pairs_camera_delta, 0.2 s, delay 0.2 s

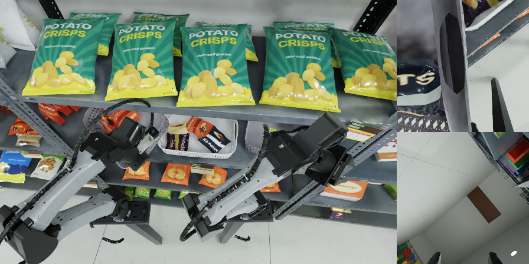R 379 103 551, 86 36 36, 43 -89 -15, 39. L -211 88 790, 10 18 98, 72 66 -20, 3. Camera 865, -1 -55 -84

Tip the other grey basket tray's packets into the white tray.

R: position x=-2 y=-4 z=-12 rotation rx=+1.0 ry=+2.4 rz=-0.8 grip=+1 | L: position x=+2 y=-24 z=-5 rotation rx=+6.0 ry=+0.0 rz=-0.8 grip=-3
